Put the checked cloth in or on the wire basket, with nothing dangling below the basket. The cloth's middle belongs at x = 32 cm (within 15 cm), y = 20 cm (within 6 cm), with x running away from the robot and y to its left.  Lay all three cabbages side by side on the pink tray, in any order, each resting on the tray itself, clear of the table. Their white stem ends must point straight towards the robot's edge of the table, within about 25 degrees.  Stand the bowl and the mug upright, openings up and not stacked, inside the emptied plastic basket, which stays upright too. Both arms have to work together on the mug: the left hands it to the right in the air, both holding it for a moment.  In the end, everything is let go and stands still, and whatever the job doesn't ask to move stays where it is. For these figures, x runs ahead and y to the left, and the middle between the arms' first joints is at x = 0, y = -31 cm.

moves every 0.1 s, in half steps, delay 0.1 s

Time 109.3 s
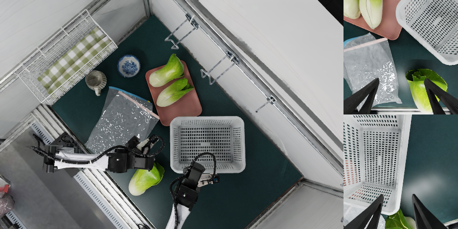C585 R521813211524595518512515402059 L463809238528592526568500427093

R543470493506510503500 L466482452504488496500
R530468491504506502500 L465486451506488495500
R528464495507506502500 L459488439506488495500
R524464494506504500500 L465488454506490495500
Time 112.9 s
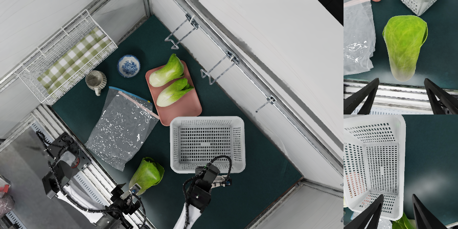C585 R531809212523595519504519402059 L448822189532587538574502433093

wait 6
R506516497 L503506500494502497500
R511530495497502500500 L503514503490502495500
R519556496 L505534509479506492500
R519578496494500503500 L505548514472508491500
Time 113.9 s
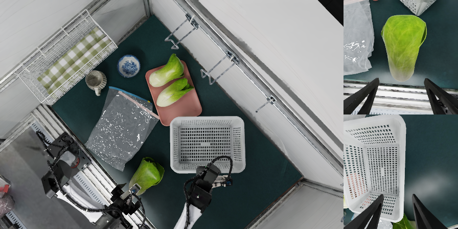C585 R533810212524595520503519402059 L448823189534587536573499432093

R520584503 L517562512472510491500
R517576509 L532562505475508491500
R512554510 L536552494480508494500
R507540510 L531546492485508495500
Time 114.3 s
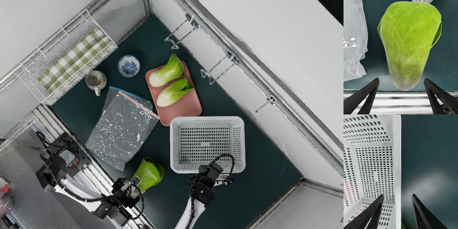C585 R536822212523596517502517401059 L448831193538589527572490431093

R505532506 L527544494490506498500
R503532503 L520548501494506503500
R500532497 L514548503496504504500
R499528496 L507546504498504507500
